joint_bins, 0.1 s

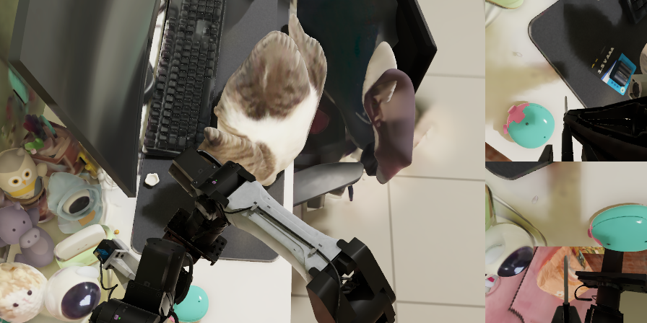R joints 36 121 102 -65 -40 74, 288 109 125, -30 58 -76, -63 -72 -29, 5. L joints -28 65 52 -47 -9 -69, 261 122 158, 51 -10 -85, 56 -71 42, 23. Camera -2 30 1101, 43 -7 -90, -15 -99 0

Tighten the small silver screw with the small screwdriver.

128 128 128 128 128 128 0 128 129 127 129 128 128 60
